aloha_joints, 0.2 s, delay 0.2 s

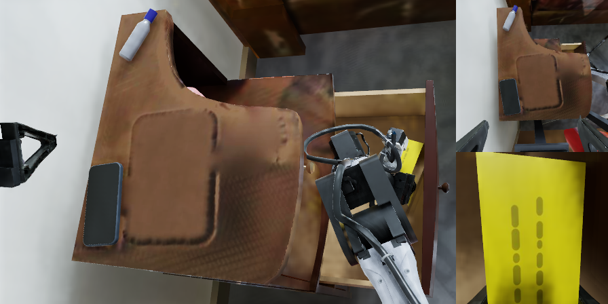R joints 26 200 130 -17 23 42, 412 -92 84, 23 -31 -92, -31 -92 24, 59. L joints 12 78 98 -84 7 12, 278 262 796, 47 -2 -88, -4 -100 1, 92. Camera 148 -200 1196, 26 41 -87, 12 -91 -39
[0.203, 1.358, 1.712, -1.465, 0.126, 0.211, 1.00, 0.462, 3.489, 2.275, -0.293, 0.401, 0.732, 0.65]

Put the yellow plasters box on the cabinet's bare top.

[0.203, 1.358, 1.712, -1.465, 0.126, 0.211, 1.00, 0.460, 3.494, 2.287, -0.294, 0.399, 0.724, 0.49]
